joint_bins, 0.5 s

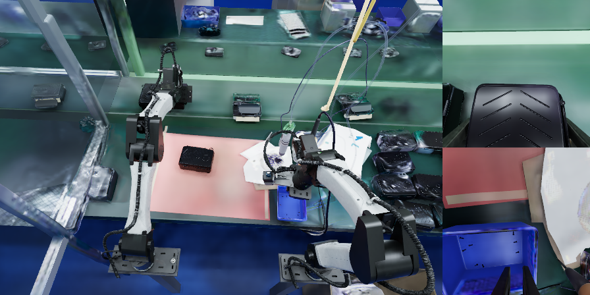R joints 12 75 48 -54 -5 -72, 226 -194 74, 14 12 -98, 99 -9 13, 13. L joints -2 149 125 -17 -2 0, 676 242 48, 76 1 -66, 0 -100 -2, 88. Camera -164 23 891, 56 2 -83, 5 -100 1

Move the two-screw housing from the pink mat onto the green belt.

122 127 124 130 128 122 32 128 129 124 132 128 128 223
